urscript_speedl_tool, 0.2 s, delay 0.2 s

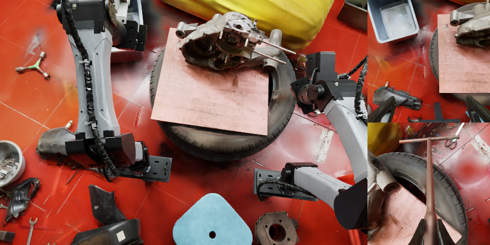R 379 702 365, 22 88 43, 41 31 -86, 18. L -155 532 444, 7 87 49, 99 0 -14, 93. Camera 1066, 0 93 36, 100 0 0

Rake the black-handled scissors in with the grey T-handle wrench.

speedl(in_tool([0.008, -0.089, -0.149, 0.31, 0.28, -0.06]), a=5) # right
rq_move(242) # right
speedl(in_tool([0.000, 0.000, 0.000, 0.00, 0.00, 0.00]), a=5) # left
rq_move(0) # left
